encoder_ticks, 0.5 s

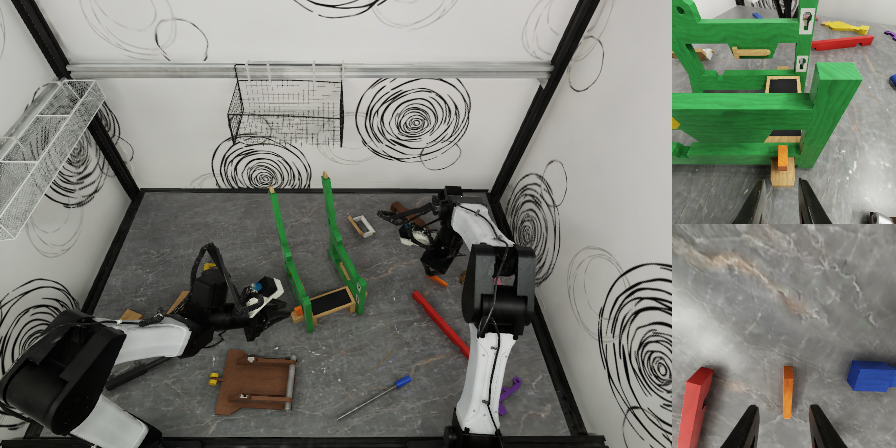R joints -4 124 99 -62 -4 -58, 430 -318 55, 7 6 -100, 81 -59 2, 34. L joints -25 91 30 25 37 24, 289 60 87, 33 -83 -45, -93 -37 0, 25. Camera -125 -53 897, 64 -1 -77, -1 -100 1
2003,3462,3175,1346,2006,1389,34,1762,3088,2390,2338,2474,2321,25

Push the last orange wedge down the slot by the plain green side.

1996,3469,3175,1342,2015,1394,34,1762,3088,2390,2338,2474,2321,26
